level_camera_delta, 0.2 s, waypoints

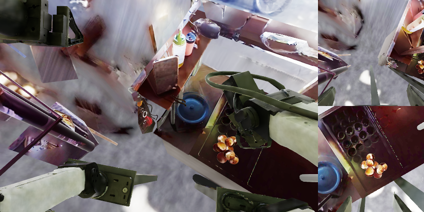R 221 521 132, 35 92 15, 47 -4 -88, 52. L -227 247 257, 10 89 44, 99 -3 -17, 92. Camera 829, -9 92 38, 100 9 0

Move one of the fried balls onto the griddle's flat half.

R495539495502520499499
